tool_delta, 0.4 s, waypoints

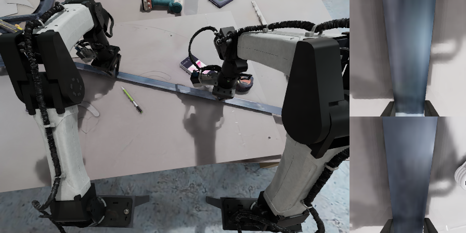R 157 541 317, 0 100 -1, 26 1 97, 30. L -248 539 427, 0 100 -2, 26 2 96, 30. Camera 564, -1 92 40, 100 2 0

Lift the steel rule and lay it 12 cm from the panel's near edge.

R510481445499500488470 L504436451498500488470
